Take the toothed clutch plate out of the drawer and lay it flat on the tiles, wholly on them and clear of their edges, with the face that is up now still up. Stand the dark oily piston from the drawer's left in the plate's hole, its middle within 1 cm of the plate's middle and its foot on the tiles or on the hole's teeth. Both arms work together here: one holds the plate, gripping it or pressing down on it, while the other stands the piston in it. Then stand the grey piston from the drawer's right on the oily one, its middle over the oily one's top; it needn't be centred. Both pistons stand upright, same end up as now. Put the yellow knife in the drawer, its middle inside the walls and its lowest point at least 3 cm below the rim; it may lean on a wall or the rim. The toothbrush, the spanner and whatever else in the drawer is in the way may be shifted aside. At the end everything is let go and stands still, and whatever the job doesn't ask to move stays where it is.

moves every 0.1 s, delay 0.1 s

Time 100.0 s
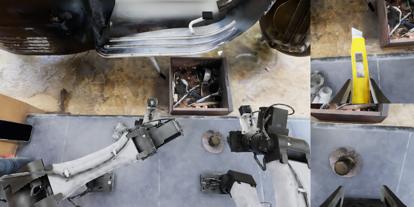C572 R575670270499598521600500505060 L496677289500585552599507488028

L522485507501520492490
L521485506502518492490
L521485506502518491490
L519485505502516491490
L520484506502515491490
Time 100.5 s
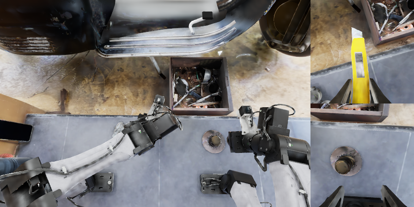C572 R575670269498598521600500505060 L499678291510586549595507469028

L521482506502516490490
L520482505502513490490
L518482504502510490490
L516482502502506490490
L515482502503504490490
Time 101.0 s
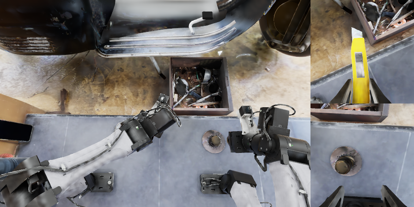C572 R575670269498598521600500505060 L500678292516587547590506458028

L514482503503503490490
L514482503503503490490
L512484502502502492490
L508489502502501494490
L504495501501500497490
